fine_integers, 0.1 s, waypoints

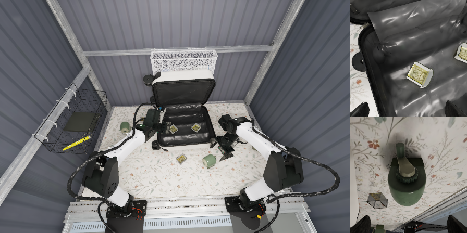R 232 -184 121, -14 33 -93, -91 -41 -1, 86. L 414 115 173, 68 -30 -67, -37 -93 4, 86. Camera -124 49 873, 65 -1 -76, -4 -100 -2
23184,-18412,12115,-24403,15717,4457,8572,41403,11461,17324,26623,-4856,11730,8554

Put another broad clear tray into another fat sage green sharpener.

23121,-18365,12112,-24558,15680,4390,8574,42116,3431,16324,25282,-6735,11627,8626
